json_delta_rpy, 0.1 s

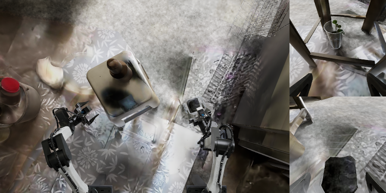R 444 -283 -333, 83 33 -45, 36 -93 -1, 94. L 446 336 -289, 53 -68 -50, -79 -61 -1, 93. Camera 433 17 1220, 6 1 -100, 0 -100 -1

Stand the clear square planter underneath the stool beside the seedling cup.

{"right": {"position": {"x": -0.1, "y": -0.5, "z": -0.3}}, "left": {"grip": 1.00}}
